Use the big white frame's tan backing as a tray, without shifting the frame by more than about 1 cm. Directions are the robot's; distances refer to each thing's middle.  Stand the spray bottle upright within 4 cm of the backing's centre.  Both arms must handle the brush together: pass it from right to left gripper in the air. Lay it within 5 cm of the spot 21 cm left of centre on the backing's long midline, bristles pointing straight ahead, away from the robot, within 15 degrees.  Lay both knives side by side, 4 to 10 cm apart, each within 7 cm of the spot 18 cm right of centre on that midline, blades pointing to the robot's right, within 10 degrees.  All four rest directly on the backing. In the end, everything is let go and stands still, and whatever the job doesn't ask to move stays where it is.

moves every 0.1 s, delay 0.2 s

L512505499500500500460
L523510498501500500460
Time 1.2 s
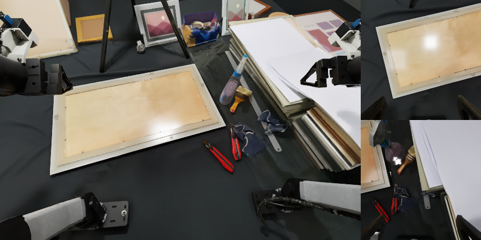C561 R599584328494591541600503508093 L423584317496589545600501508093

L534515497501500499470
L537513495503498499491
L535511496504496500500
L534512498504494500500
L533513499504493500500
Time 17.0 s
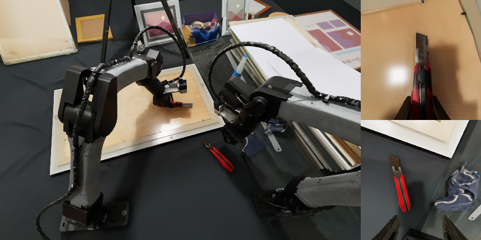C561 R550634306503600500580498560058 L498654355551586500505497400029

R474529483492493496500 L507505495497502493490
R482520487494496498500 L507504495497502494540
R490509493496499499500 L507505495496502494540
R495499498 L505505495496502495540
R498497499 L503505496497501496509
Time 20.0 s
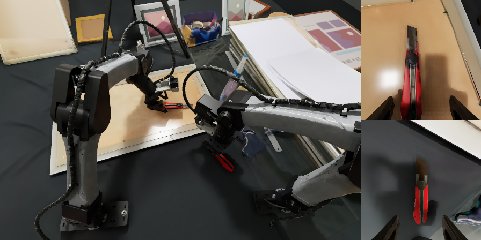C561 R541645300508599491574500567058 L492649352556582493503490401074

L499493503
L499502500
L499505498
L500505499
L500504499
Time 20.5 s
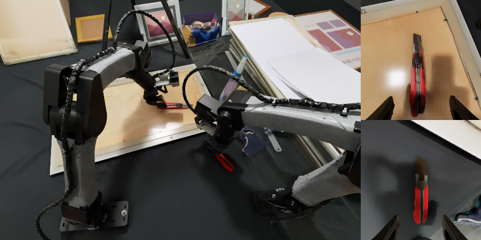C561 R541645300508599491574500567058 L492643354556583498503495400074

L500504499
L500504499
L500504499
L500504499
L500504499
L500504499
R500511501 L503501489500493498488
R500523501500501500500 L505497479502486497488
R501532500 L508489470504480496493
R502535499 L513473478511476494500
R500530500 L519466485515474493500
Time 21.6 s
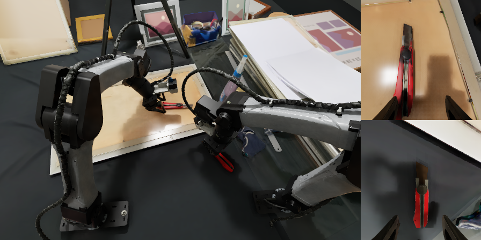C561 R540648300508599491574500567058 L490648346555583497510490401063

R498525502 L519469486515472493500
R499516502 L517474487513470493500
R500509501 L514476487512469493500
R501504500 L513475488512468493500
R503503499 L512474487512468492500
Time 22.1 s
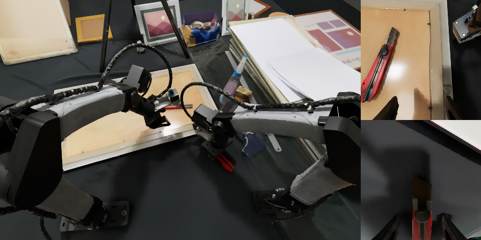C561 R540658300509599491574500567058 L493642330555581520537498407063

R504503498 L512473486512467492500
R504502498 L510473486512466491500
R504502498499501499460 L508474485512466491500
R504502498499501499460 L506474485512465491500
R504502498499501499460 L504475484511464491500
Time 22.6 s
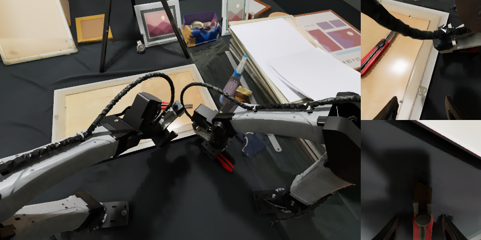C561 R540658301507599491574500567049 L497637316548576543563504422063

R503502498499500499476 L502475483511463490500
R503502498499500499476 L499477482511462490500
R503502498499500499476 L495479480510461491500
R503502498 L493480480510461491500
R503502498 L493476481511461490500
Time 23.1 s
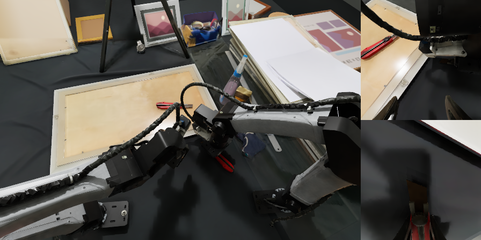C561 R540658300507599491575501567024 L503631301535568564585507447063

R503502498 L493478493510469491500
R503492498 L490482502509477492500
R503484498 L487487509507484494500
R503478497 L492488508506489495500
R503473498 L497488506506493496500
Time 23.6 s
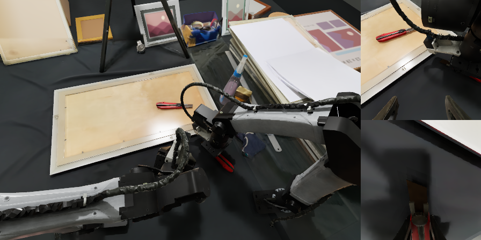C561 R540658300507599491575501567024 L502628293518563575596505472063

R498470502 L500488506505494496500
R494469505503500503490 L501490505504496497500
R493471505503500503490 L502492503503498498500
R494474505502500503490 L501497501
R494474505502500503490
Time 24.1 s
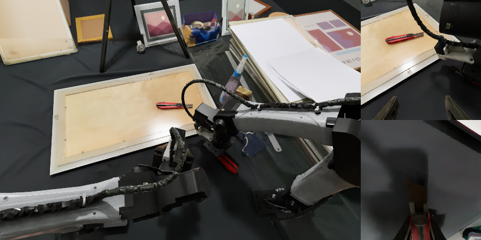C561 R542654299511599488575500567024 L501626295515560579598503479063

R494474505503500503490
R494475505503499503490
R494478505503500504490
R494481506503500504490
R494482506503500504490
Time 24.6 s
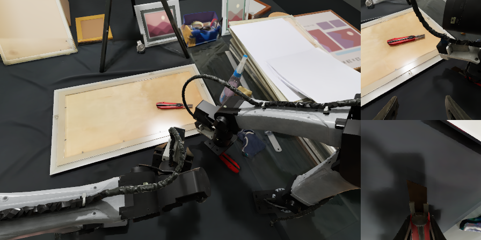C561 R542651298511599488575500566024 L501625296515559580598503480063

R493483505503500504490
R493483505503499504490
R493485505503499503490
R496491504
R499497501
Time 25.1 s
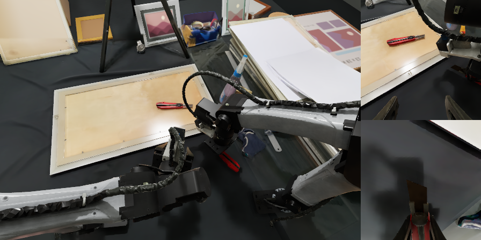C561 R541648299509599489575500566024 L501625296515558580598503480063

hold
hold
hold
hold
hold
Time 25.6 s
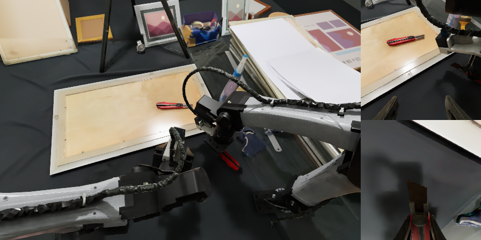C561 R541646300508599490575500566024 L501625296515558580598503480063

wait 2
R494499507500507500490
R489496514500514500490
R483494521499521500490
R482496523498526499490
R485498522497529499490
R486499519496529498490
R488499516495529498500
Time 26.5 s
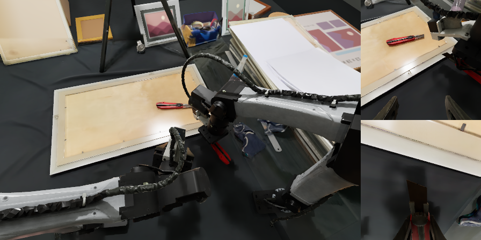C561 R534643308504600493585500553012 L501625295515559580598503479063

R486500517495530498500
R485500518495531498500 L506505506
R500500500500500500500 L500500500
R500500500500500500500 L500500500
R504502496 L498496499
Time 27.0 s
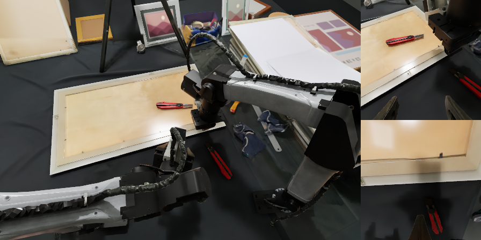C561 R527639317501600492597501523000 L502626296515559579598503479063

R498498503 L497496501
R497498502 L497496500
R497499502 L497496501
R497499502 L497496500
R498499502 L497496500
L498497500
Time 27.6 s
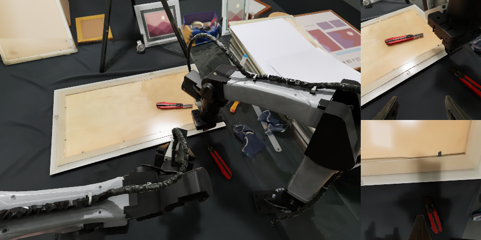C561 R528639316502600491597501524000 L502626296515559579598504479063

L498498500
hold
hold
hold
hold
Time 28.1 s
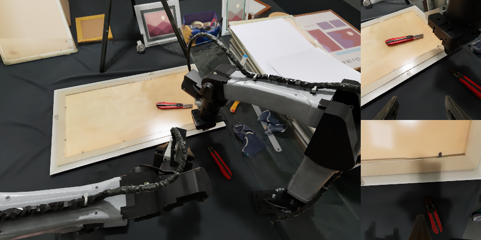C561 R528639316501600491597501524000 L502625295516559579598503479063

R505503491500496500540
R511506482499492500540
R519509472499488499540
R522509466498485499519
R519508467499484500512
R517508472499486501500
